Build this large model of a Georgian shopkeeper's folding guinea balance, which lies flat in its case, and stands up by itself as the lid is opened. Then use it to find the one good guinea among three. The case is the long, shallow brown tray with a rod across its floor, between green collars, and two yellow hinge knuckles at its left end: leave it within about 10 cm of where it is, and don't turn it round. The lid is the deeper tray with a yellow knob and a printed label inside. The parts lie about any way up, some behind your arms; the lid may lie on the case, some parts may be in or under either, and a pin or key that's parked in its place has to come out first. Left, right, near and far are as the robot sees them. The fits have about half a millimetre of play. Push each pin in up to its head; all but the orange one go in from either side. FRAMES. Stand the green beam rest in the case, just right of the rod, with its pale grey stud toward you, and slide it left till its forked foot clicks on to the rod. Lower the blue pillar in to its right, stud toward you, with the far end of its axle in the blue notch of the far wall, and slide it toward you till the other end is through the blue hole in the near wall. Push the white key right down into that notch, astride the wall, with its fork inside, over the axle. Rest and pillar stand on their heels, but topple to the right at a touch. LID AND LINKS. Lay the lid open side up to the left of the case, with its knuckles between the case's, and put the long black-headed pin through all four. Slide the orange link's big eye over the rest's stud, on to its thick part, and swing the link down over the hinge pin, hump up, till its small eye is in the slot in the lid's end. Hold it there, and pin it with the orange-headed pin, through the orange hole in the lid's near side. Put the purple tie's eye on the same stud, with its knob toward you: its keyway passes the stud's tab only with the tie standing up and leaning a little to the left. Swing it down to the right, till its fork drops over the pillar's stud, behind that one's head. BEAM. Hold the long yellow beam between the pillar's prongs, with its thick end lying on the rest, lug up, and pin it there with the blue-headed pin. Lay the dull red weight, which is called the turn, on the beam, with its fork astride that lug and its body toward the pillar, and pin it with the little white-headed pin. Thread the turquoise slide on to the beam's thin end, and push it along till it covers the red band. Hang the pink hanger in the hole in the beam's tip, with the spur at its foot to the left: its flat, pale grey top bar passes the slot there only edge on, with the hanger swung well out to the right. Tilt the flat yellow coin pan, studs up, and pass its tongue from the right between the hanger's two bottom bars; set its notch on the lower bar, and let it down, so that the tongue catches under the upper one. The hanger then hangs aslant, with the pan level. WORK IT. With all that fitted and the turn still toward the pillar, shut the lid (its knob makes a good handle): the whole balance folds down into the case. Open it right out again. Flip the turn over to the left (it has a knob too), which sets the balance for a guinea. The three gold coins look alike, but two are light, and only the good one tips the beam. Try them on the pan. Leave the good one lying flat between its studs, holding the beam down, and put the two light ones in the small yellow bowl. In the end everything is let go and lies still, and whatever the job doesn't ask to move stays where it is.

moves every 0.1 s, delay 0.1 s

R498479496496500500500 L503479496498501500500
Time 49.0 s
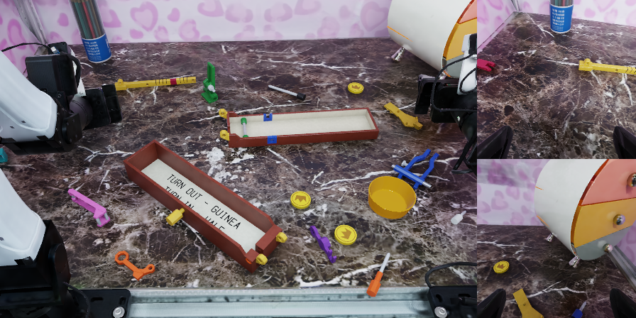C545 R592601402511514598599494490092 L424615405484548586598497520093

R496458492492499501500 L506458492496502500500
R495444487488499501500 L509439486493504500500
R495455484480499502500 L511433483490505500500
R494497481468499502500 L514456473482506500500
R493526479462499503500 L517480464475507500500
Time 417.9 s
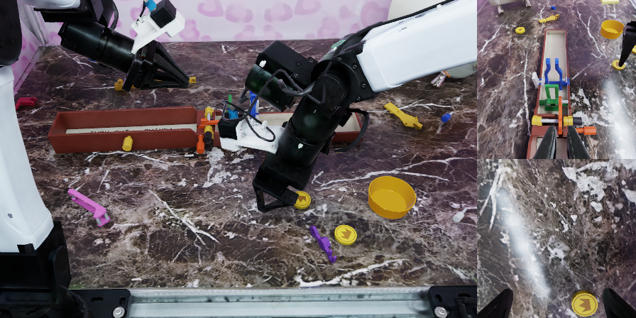C545 R511621353472596507534503594080 L474597395585552501501502400012

R528502473499472487500
R529502473500472487500
R530501474500473487500
R530501475500473486500
R529501476500473486500
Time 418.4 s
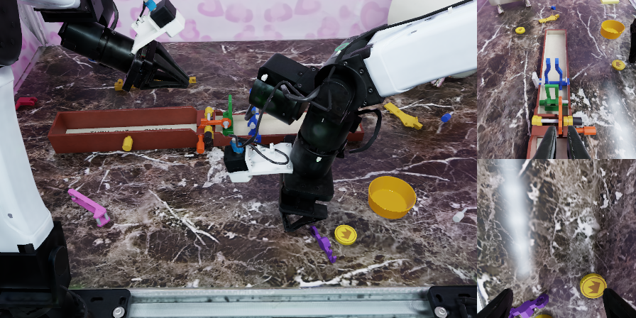C545 R517621345482598503503498600080 L474597395585552501501502400012

R529502477500475486500
R529502479499478487500
R527500482499481489500
R521499487498486491500
R519499488498488492500
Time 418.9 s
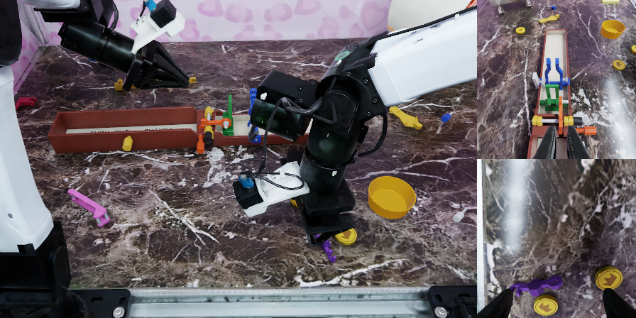C545 R522622340492600502479496598080 L474597395585552502501502400012

R518499488498489492500
R519499487498489492500
R520499486498489492500
R520499486498489492500
R518499488498491493500
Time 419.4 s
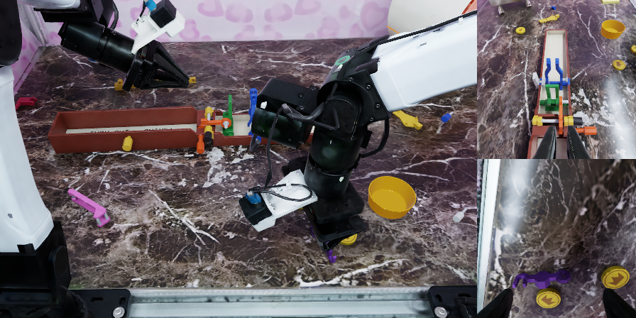C545 R524622338496600503468496595080 L474597395585552502501502400012

R516499490497494494500
R515499492497496494500
R514498493497497495500
R513498493497497495500
R513498493497498495500
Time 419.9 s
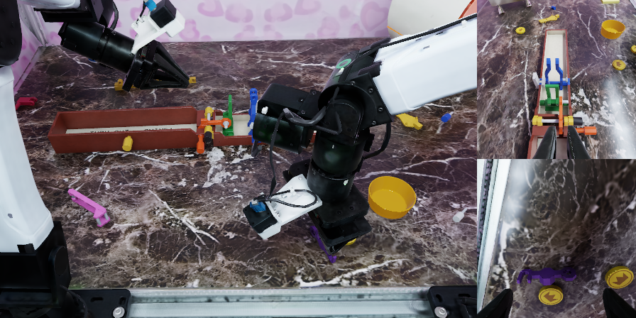C545 R526622337498600503464497593080 L474597395585552502501502400012

R511499493497498496500
R508499495498499497500
R504500496
R502500498
hold
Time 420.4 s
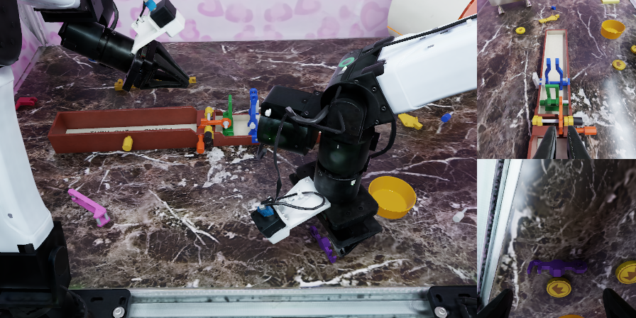C545 R529622335502600501462500593080 L474597395585552502501502400012

hold
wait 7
R498509500
R498515501
R498517501
R497517502
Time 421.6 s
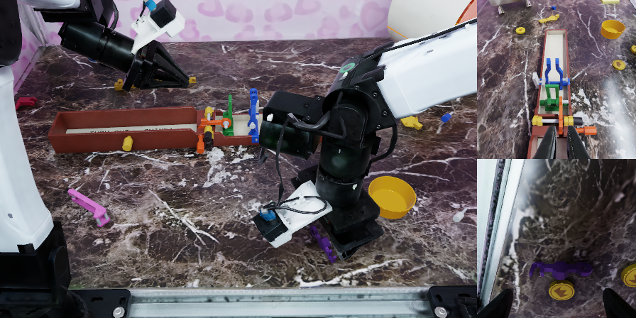C545 R529624335502600501462500593080 L474597395585552502501502400012

R496517503
R497517502
R497516502
R497514503
R498514503
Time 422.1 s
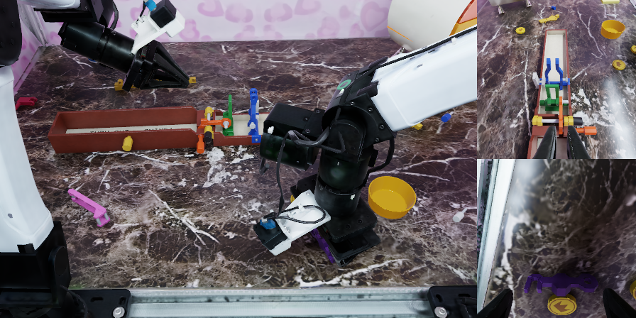C545 R529628335501600501462500593080 L474597395585552502501502400012

R498513503
R499513502
R499510502
R499508502
R499506502
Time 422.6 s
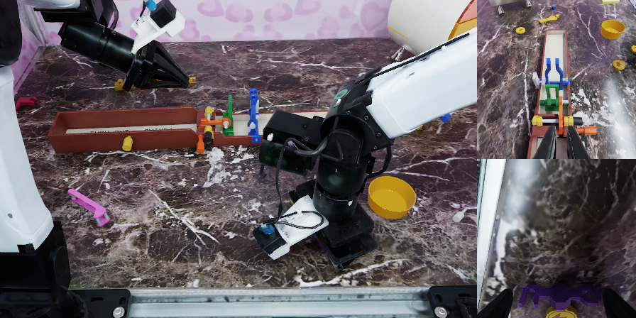C545 R529631335501600501462499593080 L474597395585552502501502400012

R500506502
R500506502
R500506502
R500505501
R500502501
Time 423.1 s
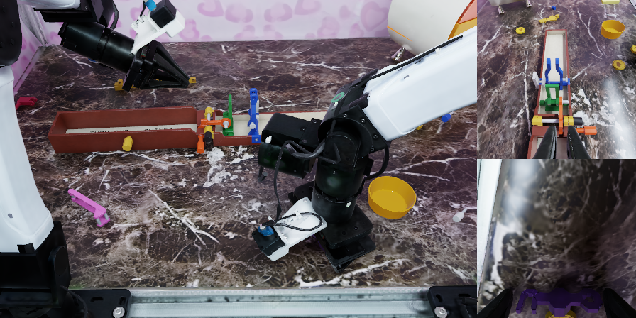C545 R529632335502600501462500592080 L474597395585552502501502400012

hold
hold
R500499501500500500495
R500500501500500500495
R500500501500500500490
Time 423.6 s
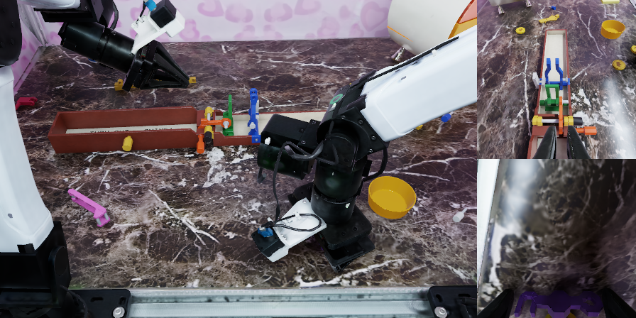C545 R529632335502600501462500592076 L474597395585552502501502400012

R500500500500500500490
R500499500500500500490
R500500500500500500490
R500500500500500500490
R499499500500500500495
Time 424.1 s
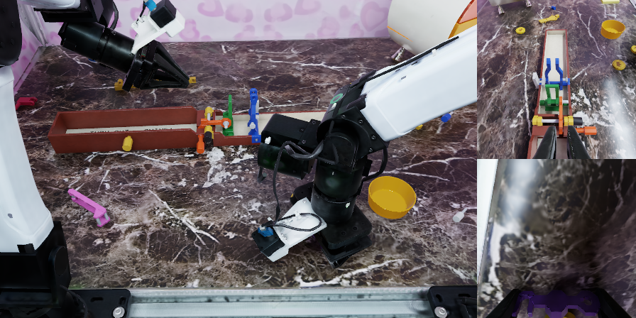C545 R529632335502600501462500592065 L474597395585552502501502400012

R500500500500500500495
R500500500500500500495
R500499500500500500505
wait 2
R499486500 L506497496497496495504
R499472499 L512494491494492491500
R498458502499502502500 L515490489493489488506
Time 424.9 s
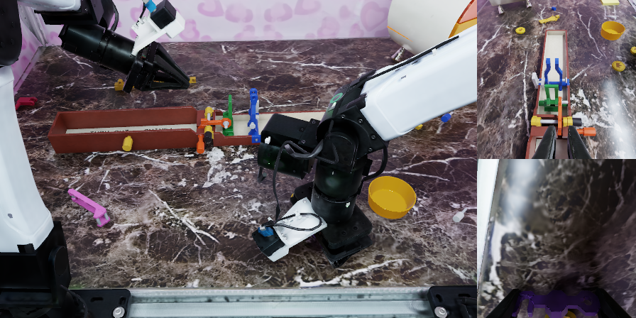C545 R529631335503600500462501592065 L475599393587550501504496400015

R498450504498505504500 L517479494496488487500
R502457503498505503500 L515475501500490488500
R503468506494509504500 L517476501499489487500
R502476508491513506500 L518478499497488486500
R499478513489517509500 L519478497496487485508
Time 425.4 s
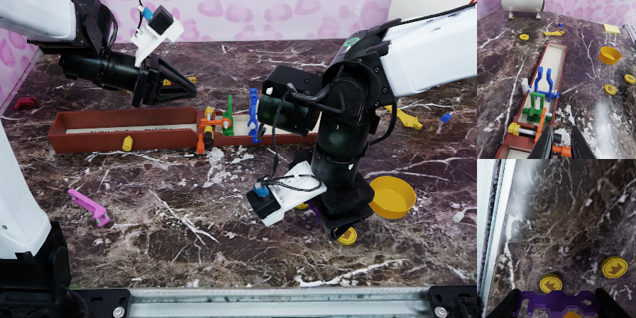C545 R527617339496600497469502595065 L479598388592539511518483403019

R494477514489517512500 L519473500498486484508
R490476513489518513500 L519469503499485483505
R488476513488518514500 L520468503498483483500
R488476513488518515500 L520465504498482482500
R488477513487519515500 L519464505499480482500
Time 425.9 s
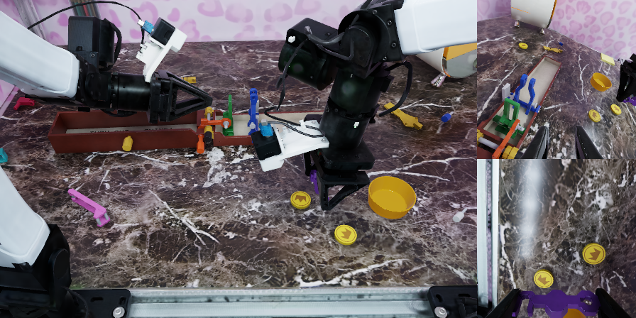C545 R525610347479597488491510599065 L486596381595525521529465411026

R488478513487519514500 L517462506499478482500
R486477513487519514500 L515461506500477481500
R485477514487518514500 L514459506500476480500
R485478514486519514500 L512459506499475479500
R486478515486519515500 L511460506499475479500
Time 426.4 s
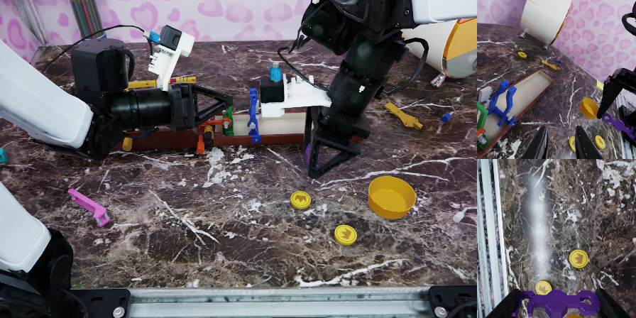C545 R522603355460590483512523597065 L494592376592514536538448424026

R486477516486519515500 L509459506499474478500
R484476517487519516500 L508460505498473478500
R482475519488519516500 L506461504497473478500
R482474519488519516500 L504461504497472477500
R482473521489519517500 L501463505496471477500
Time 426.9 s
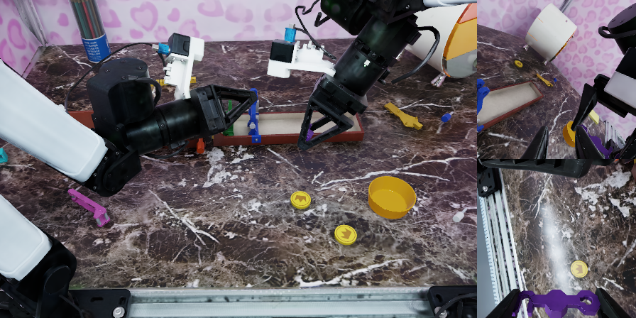C545 R520597360443580481529541587065 L503587371585504553542434438026

R483473522489520517500 L500466505495471476500
R483472523489520517500 L498466505494471476500
R483471523489520517500 L497467504494471476500
R484471523489519517500 L497469504493471476500
R484470523490519518500 L494470509496476480500
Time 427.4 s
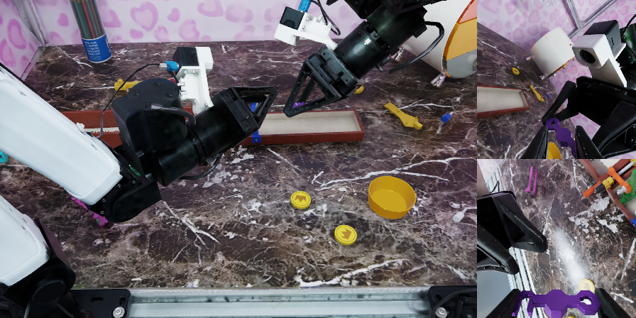C545 R516590368428568488541557571065 L510583366571498570541420456026

R485469523490519518500 L489473513499481484500
R487473518494514515500 L490477510501488488500
R488471517496513514500 L493481506502492491500
R490472515496512514500 L496481504502494492500
R491473514496512513500 L497482503502495493500
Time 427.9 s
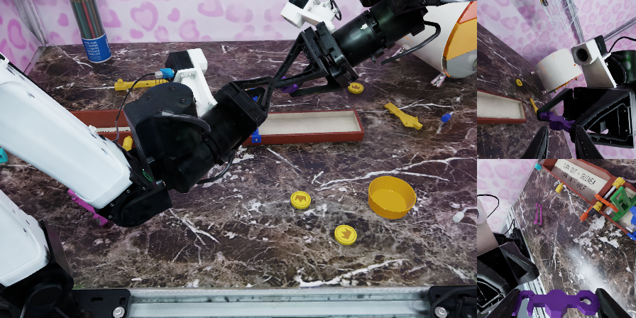C545 R513586375418558496546570554065 L508580369560494580540416464026

R492476510498509511500 L498484503502496494500
R493477509500507510500 L497488502502497495500
R494478508500507509500 L497492501502498497500
R494479509500507509500 L499496500
R495479509500507509500
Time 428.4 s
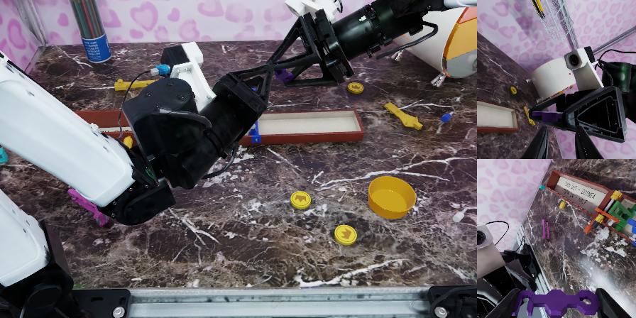C545 R511583378414551501546576545065 L507576369556489582537414463026

R495479509500507509500
R496479509501506509500 L501502499
R497480506502504508500 L501502500
R498482504503503506500 L501502500
R498483502504502505500 L501502500
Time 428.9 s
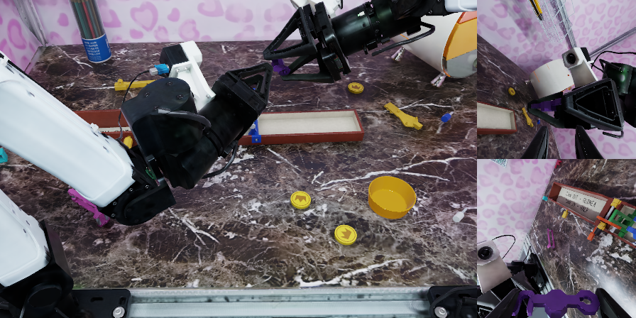C545 R510581381412548505546580539065 L507575369556489582536414463026

R498484501504501505500 L501502500
R498485501505501504500
R499486501505500504500
R499488500504500503500
R499492501503500502500
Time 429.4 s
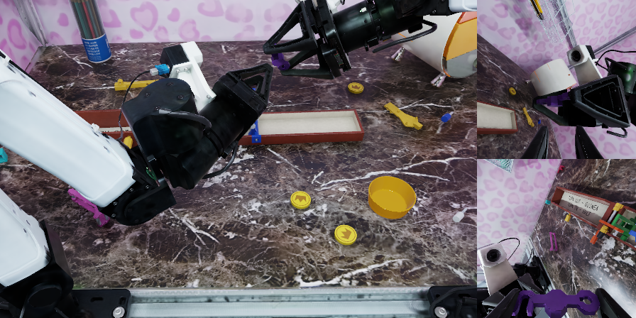C545 R510578381411545507544580540065 L507576369556489582537415463026

R499497500
hold
hold
hold
hold
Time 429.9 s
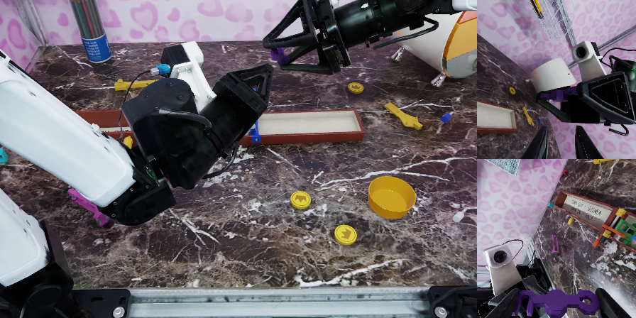C545 R509577381410544508543580541065 L507576369557489581537415463027

L500500504
L501500507500501500500
L502499506
L501499508500502500500
L502498508500503500500
L502499508
L503500507499503501500
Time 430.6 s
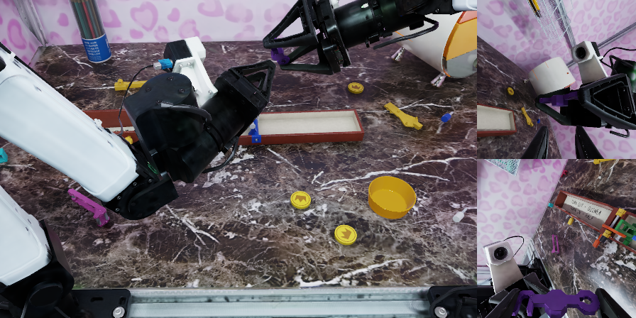C545 R509577381410544508543580541065 L508575372559488580536415461027

L504502507499503501500
L503502507499503501500
L502503505
L501502503
L500502502
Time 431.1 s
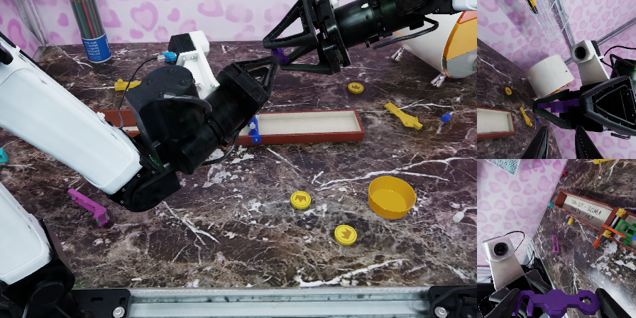C545 R509577381410544508543580541065 L509575373562489577535416459027

L499502503
L499502503
L499502503
hold
hold
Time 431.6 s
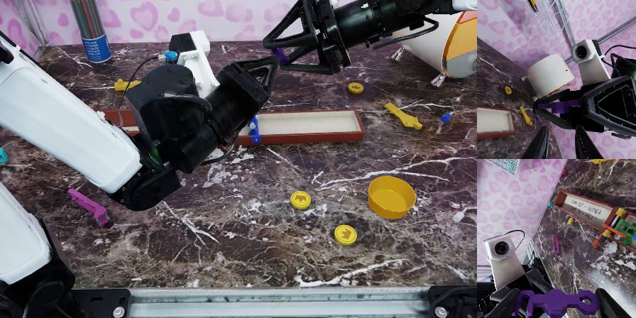C545 R509577381411544508543580541065 L509575374562489578535415460027

hold
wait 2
L501499501
L501499502501501500500
L502499503501502501500
L503499503501503501500
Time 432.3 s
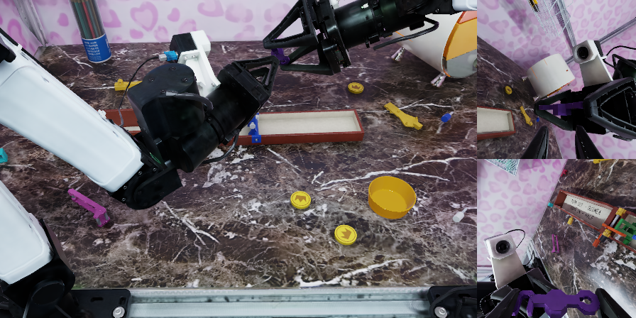C545 R509577381411544508543580541065 L509576374562490577535415460027

L505497503501503500500
L506498504
L507499504
L506499505
L506498505
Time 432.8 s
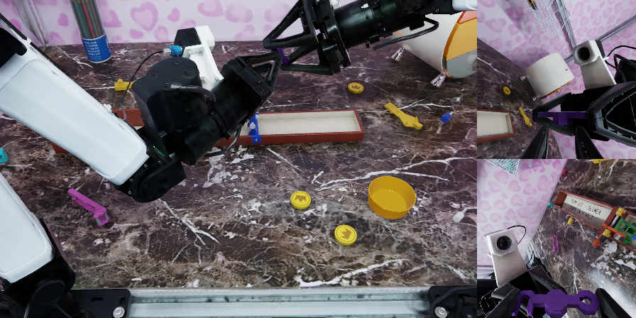C545 R509577381411544508543580541065 L511575376564489576535416459027

L506499506
L504500504
L502500502
hold
hold
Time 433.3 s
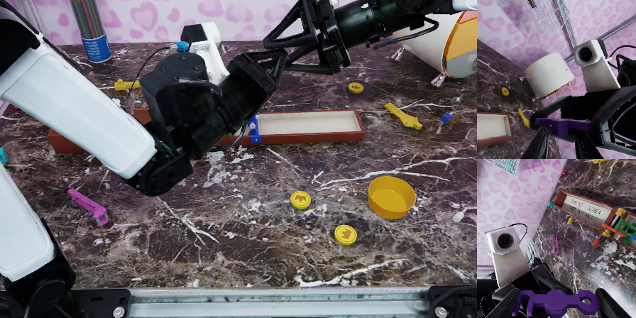C545 R510577381411544508543580541065 L513575378564490576535416459027

L500499499500500500495
L500499500500500500495
L500499500500500500490
L500498500500500500490
L499499500500500500491
L499499500500500500492
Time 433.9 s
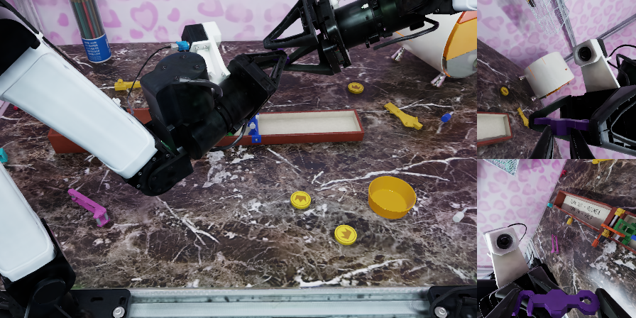C545 R510577381411544508544580541065 L513575378565490576534416459017

L499499500500500500495
L499499500500500500495
L499499500500500500505
hold
hold
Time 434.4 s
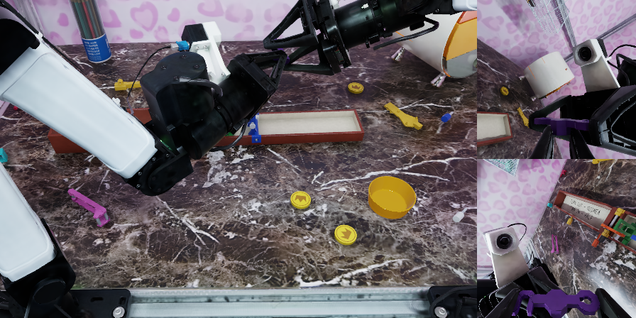C545 R510577381411544508544580541065 L513575378565490575535416459017

hold
R500500500500500501514
R500500500500500501513
R508496500500499501509
R514491499 L500498499
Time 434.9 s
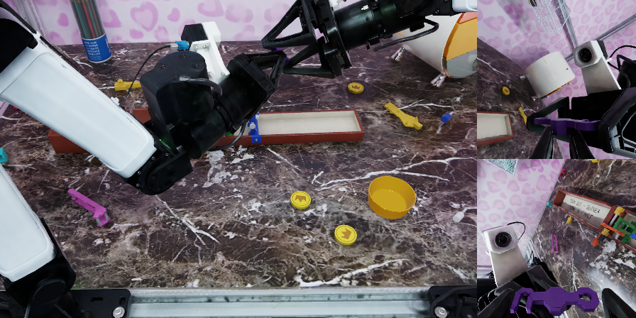C545 R510578381411544508543580541078 L513575378565491576535416459017

R515490499 L500498499
R514488497 L500498499
R511488496
R510488497
R509488498
